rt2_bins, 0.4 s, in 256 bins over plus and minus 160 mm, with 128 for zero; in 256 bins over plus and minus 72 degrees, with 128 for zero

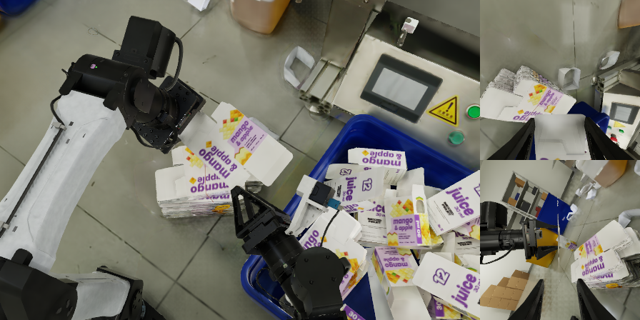R 252 134 222, 36 93 -6, 41 -22 -89, 43. L 302 301 218, 45 -1 -89, 89 -9 45, 63. Camera 59 -5 802, 37 28 -89, 61 -79 0

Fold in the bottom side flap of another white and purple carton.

0 132 136 125 128 127 127 136 128 128 128 128 128 128 91
